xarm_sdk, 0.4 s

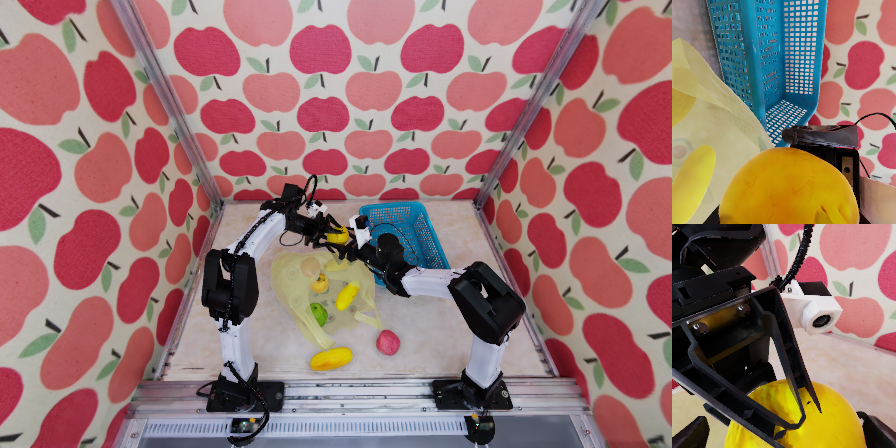R 399 52 208, 61 79 -7, 76 -60 -24, 94. L 404 55 205, 1 -87 -50, 3 -50 87, 63. Camera -115 58 891, 64 0 -77, -1 -100 -1
right.set_servo_cartesian([399.1, 52.2, 207.9, -107.0, -75.7, -21.0])
right.set_gripper_position(850)
left.set_servo_cartesian([403.7, 55.0, 205.3, 120.1, 1.1, 1.6])
left.set_gripper_position(568)

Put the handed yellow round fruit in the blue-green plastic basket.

right.set_servo_cartesian([402.7, 50.7, 205.7, -110.3, -74.9, -18.8])
left.set_servo_cartesian([403.7, 55.0, 205.3, 120.1, 1.0, 1.5])
left.set_gripper_position(196)
